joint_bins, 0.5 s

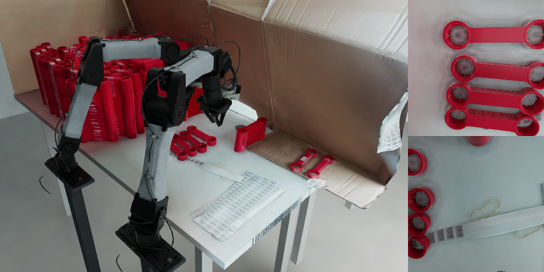R joints 19 111 109 -76 3 19, 393 -103 176, 21 3 -98, -1 -100 -3, 27. L joints -23 116 111 -74 -7 -22, 404 79 155, 22 3 -97, -1 -100 -3, 22. Camera -376 -828 783, 59 61 -53, 71 -70 0

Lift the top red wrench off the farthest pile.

128 141 139 125 125 128 72 130 141 135 129 130 128 58
